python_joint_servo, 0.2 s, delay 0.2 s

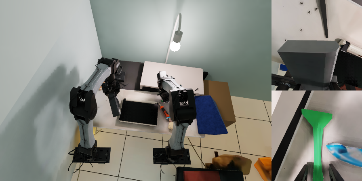R joints 7 111 72 -47 14 74, 362 -230 17, 9 -24 -97, -93 -37 0, 36. L joints -17 116 104 -88 2 -36, 327 126 126, -18 2 -98, 32 -94 -8, 42. Camera -121 -34 931, 51 2 -86, 2 -100 -1
right.servo_j([0.114, 1.943, 1.256, -0.817, 0.250, 1.296])
right.gripper.move(0.036)
left.servo_j([-0.291, 2.018, 1.809, -1.542, 0.034, -0.624])
left.gripper.move(0.042)

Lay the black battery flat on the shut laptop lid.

right.servo_j([0.114, 1.943, 1.256, -0.817, 0.246, 1.296])
left.servo_j([-0.540, 2.002, 1.834, -1.528, 0.210, -1.492])
left.gripper.move(0.000)
